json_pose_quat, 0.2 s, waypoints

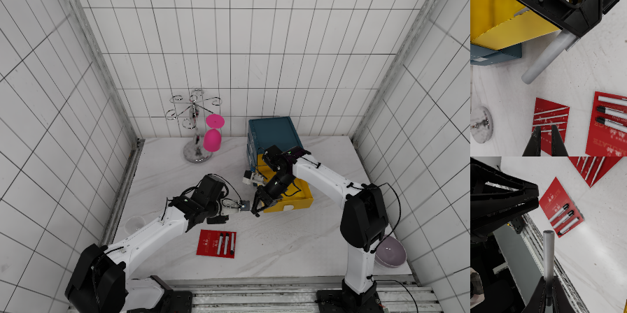R 252 -5 172, -39 59 -71, 49 -52 -70, 9. L 275 91 153, 44 -42 -79, -88 -5 -47, 9. Camera -125 73 906, 64 -1 -77, -1 -100 1
{"right": {"position": [0.252, -0.005, 0.172], "rotation": [0.372, -0.868, -0.318, 0.088], "gripper": 0.009}, "left": {"position": [0.275, 0.091, 0.153], "rotation": [0.018, -0.649, 0.689, -0.323], "gripper": 0.009}}

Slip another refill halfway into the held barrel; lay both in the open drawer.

{"right": {"position": [0.252, -0.005, 0.170], "rotation": [0.370, -0.868, -0.320, 0.090], "gripper": 0.000}, "left": {"position": [0.283, 0.122, 0.119], "rotation": [-0.072, -0.861, 0.459, -0.207]}}
